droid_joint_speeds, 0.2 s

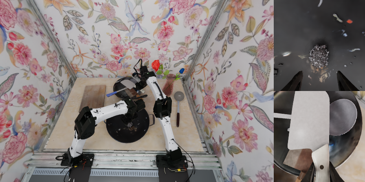R joints 18 148 151 -69 -15 -22, 541 -81 115, 30 37 -88, 70 -71 -6, 25. L joints -56 121 103 -73 -7 -97, 246 -15 81, 10 9 -99, 66 -75 0, 60. Camera -124 -72 875, 64 0 -77, 1 -100 1

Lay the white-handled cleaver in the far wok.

[0.03, -0.39, -0.91, 0.63, 0.16, 0.08, 1.00, 0.00, 0.00, 0.00, 0.00, 0.00, 0.00, 0.35]
